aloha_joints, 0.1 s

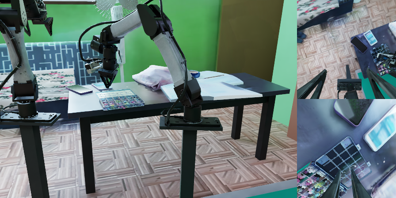R joints 54 123 99 -53 7 -26, 287 59 59, 22 13 -97, 96 -19 20, 22. L joints 13 78 98 -85 7 11, 273 355 296, 45 -2 -89, 1 -100 3, 92. Camera -906 -213 393, 95 7 -32, 7 -100 0
[0.231, 1.359, 1.710, -1.482, 0.126, 0.191, 1.00, 0.948, 2.139, 1.735, -0.932, 0.114, -0.460, 0.24]

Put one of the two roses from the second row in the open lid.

[0.231, 1.359, 1.710, -1.482, 0.126, 0.191, 1.00, 0.934, 2.022, 1.639, -0.969, 0.088, -0.632, 0.15]
